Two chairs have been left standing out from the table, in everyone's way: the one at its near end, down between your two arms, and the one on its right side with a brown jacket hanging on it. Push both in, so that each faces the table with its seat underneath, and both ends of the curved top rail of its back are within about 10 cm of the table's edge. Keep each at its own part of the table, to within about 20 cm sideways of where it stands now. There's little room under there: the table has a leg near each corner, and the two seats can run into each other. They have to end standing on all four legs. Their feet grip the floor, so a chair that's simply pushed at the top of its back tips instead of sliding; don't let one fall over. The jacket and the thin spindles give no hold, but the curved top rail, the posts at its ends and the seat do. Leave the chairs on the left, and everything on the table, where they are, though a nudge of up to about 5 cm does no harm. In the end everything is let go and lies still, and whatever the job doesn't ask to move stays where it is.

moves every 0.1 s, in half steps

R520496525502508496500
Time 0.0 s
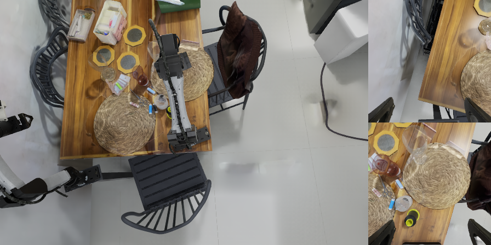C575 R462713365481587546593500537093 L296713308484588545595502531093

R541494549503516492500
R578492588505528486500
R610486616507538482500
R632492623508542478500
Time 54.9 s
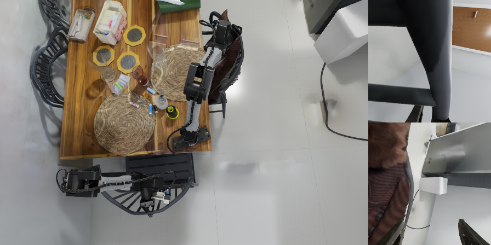C575 R538760430550556566550419531069 L426787201513536408518408466019

L543554605541476481490
L539556601541478481490
L537556597541480481490
L535556595541482481490
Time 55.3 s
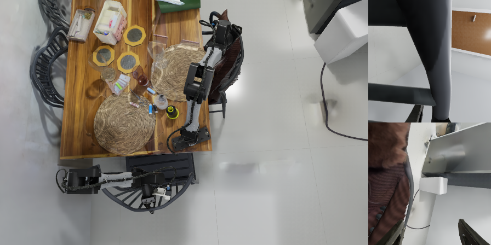C575 R538760430550556566550419531069 L427787205515536408519408467019

L535556595541482481490
L535556599541482481490
L537556601539482481490
L537558603539482481490
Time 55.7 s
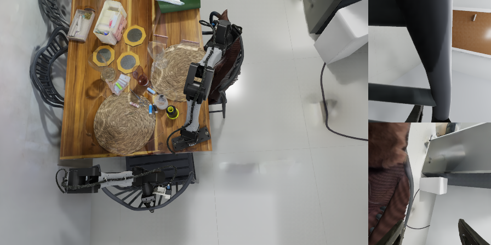C575 R538760430550556566550419531069 L428786206514536408519408467019

L537560605539480483490
L533562603541482483490
L527564598541484483490
L521564596541486485490
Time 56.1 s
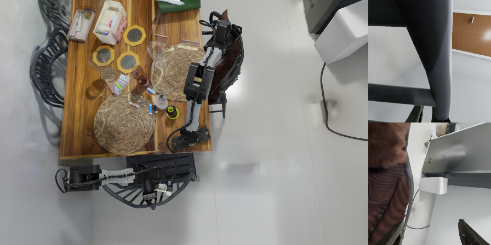C575 R538760430550556566550419531069 L429786210516536408520407468019

L517566595541486485490
L515568597541486485490
L515568597541486485490
L513570599541488485490
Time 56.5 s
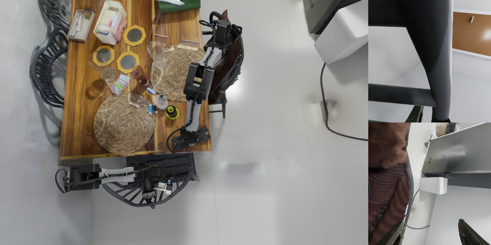C575 R538760430550556566550419531069 L429785211515535408520407468019

L511572601541488487490
L511574601543488487490
L511578601543488487490
L511580601543488485490
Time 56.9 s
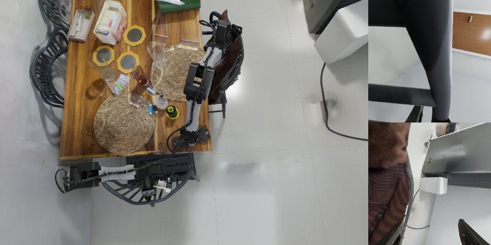C575 R538760430550556566550419531069 L428783214515534407519407469019

L511582603545490485490
L511584603545490485490
L511586605545490485490
L511588605547490485490
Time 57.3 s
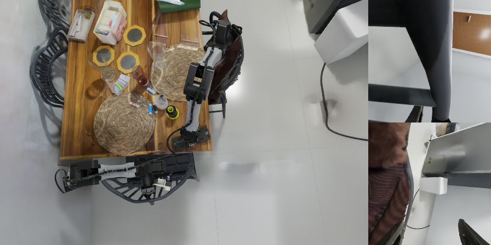C575 R538760430550556566550419531069 L428782216515533407519406470019

L511590605547490483490
L513592605547492483490
L513594607547492483490
L512596609549492483490
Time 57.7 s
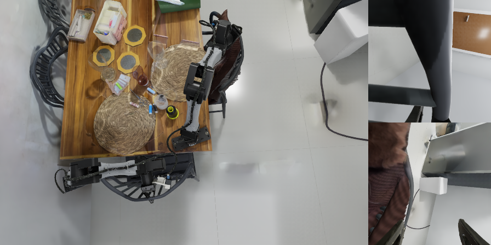C575 R538760430550556566550419531069 L428781218515531406519406472019

L512598609549492483490
L513600605551492484490
L513602601551492484490
L513604603551492484490
